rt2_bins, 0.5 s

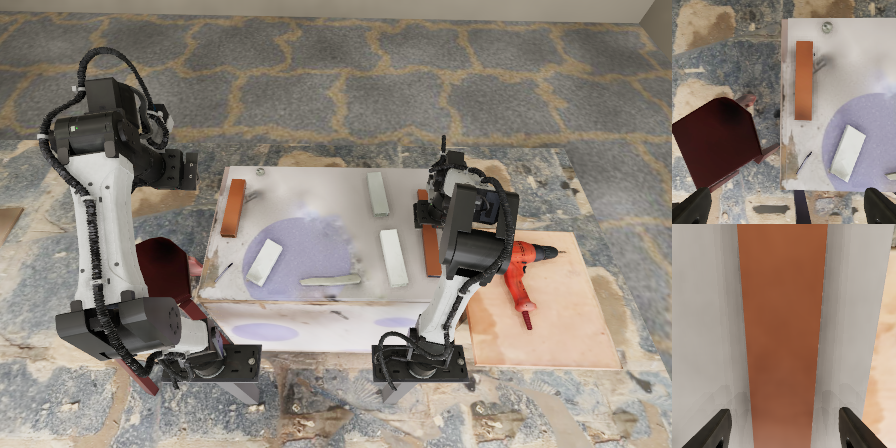R 346 -299 181, 15 -1 -99, -3 -100 0, 67. L 274 279 458, 47 1 -88, 0 -100 -1, 94. Camera -186 -30 1007, 55 -1 -84, 0 -100 2

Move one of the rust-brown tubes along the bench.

0 127 128 128 128 128 128 74 128 128 128 128 128 128 0
